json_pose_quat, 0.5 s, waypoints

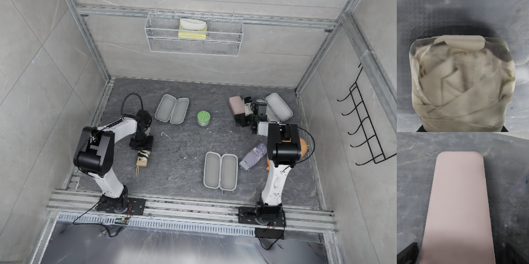R 513 -240 24, 71 26 -66, 34 -94 0, 93. L 272 255 14, -1 -1 -100, -1 -100 1, 50. Camera -180 -24 985, 51 2 -86, 7 -100 2
{"right": {"position": [0.513, -0.240, 0.024], "rotation": [0.072, -0.896, -0.157, -0.408], "gripper": 0.093}, "left": {"position": [0.272, 0.255, 0.014], "rotation": [0.004, 1.000, -0.003, -0.005], "gripper": 0.050}}

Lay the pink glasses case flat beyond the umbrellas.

{"right": {"gripper": 0.027}, "left": {"position": [0.273, 0.256, 0.013], "rotation": [0.002, 1.000, -0.002, -0.003], "gripper": 0.080}}
